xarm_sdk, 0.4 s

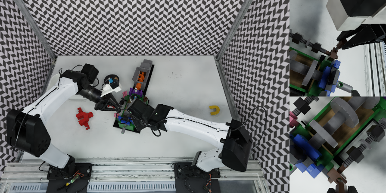R 212 -29 136, 43 25 -87, 50 -87 0, 12. L 245 79 195, -20 -78 -59, -91 -6 40, 24. Camera -119 -39 880, 52 -1 -85, -1 -100 1
right.set_servo_cartesian([212.4, -29.2, 135.7, 179.8, -29.8, 30.1])
right.set_gripper_position(98)
left.set_servo_cartesian([244.6, 79.0, 194.5, 145.5, -44.7, -60.2])
left.set_gripper_position(196)

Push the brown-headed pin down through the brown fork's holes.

right.set_servo_cartesian([211.3, -28.0, 131.5, 179.8, -29.7, 30.2])
right.set_gripper_position(0)
left.set_servo_cartesian([244.6, 79.0, 194.6, 145.5, -44.7, -60.2])
left.set_gripper_position(203)
